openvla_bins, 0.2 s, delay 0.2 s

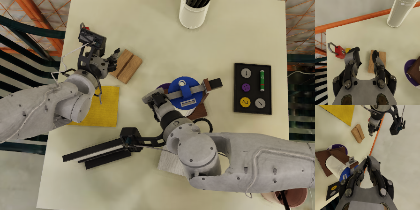R -17 -27 729, -43 -56 71, -29 -66 -69, 0. L -149 -176 878, 34 -70 63, 92 38 -8, 34. Camera 915, 0 -23 -97

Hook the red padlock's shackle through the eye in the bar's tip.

128 128 128 128 128 128 0 109 124 137 133 126 113 70
